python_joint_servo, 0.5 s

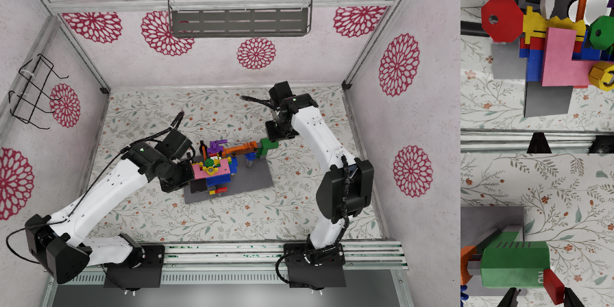R joints 16 108 97 -68 1 6, 384 -195 161, 20 3 -98, 18 -98 1, 34. L joints -37 83 72 -68 8 -56, 211 113 174, 7 -23 -97, 30 -92 24, 0. Camera -42 -35 905, 44 1 -90, -1 -100 -2
right.servo_j([0.281, 1.889, 1.689, -1.180, 0.025, 0.099])
right.gripper.move(0.034)
left.servo_j([-0.641, 1.442, 1.256, -1.189, 0.144, -0.981])
left.gripper.move(0.000)

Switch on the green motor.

right.servo_j([0.338, 1.905, 1.711, -1.187, 0.030, 0.155])
